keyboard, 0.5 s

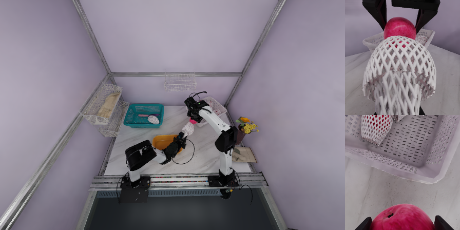R 191 696 551, 20 90 40, 78 10 -62, 70. L 99 746 416, 56 7 82, 83 0 -56, 29. Camera 891, 0 77 64, 100 0 0

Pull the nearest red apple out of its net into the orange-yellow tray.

R> x11 L> a57 r26 w23 k7 q7 j1 x11
